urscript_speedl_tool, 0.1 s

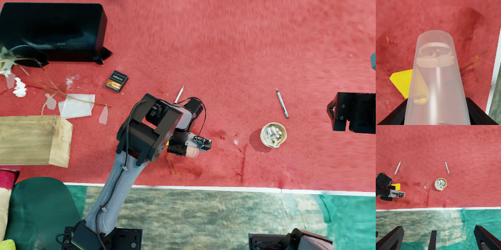R 326 487 214, 2 86 50, 100 1 -6, 92. L -33 1005 289, -5 99 -9, -21 -10 -97, 64. Camera 1105, 0 94 35, 100 0 0

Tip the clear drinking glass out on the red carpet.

speedl(in_tool([0.000, 0.000, 0.000, 0.00, 0.00, 0.00]), a=5) # right
rq_move(0) # right
speedl(in_tool([0.066, -0.033, 0.046, 0.03, 0.27, 0.15]), a=5) # left
rq_move(145) # left
